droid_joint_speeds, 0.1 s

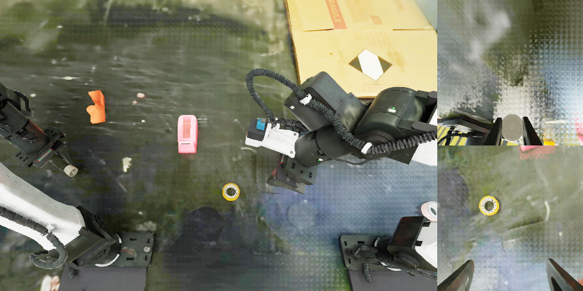R joints 51 77 55 -46 -11 -19, 162 -57 125, 9 40 -91, 95 -30 -4, 78. L joints 39 105 65 -71 3 -22, 185 447 43, -24 -26 -93, 87 -49 -8, 22. Camera -30 61 595, 45 1 -89, 1 -100 0

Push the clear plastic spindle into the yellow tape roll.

[-0.75, -0.18, 0.40, -0.63, 0.25, 0.49, 0.17, -1.31, -0.63, -0.59, 0.09, -0.39, -0.65, 1.00]
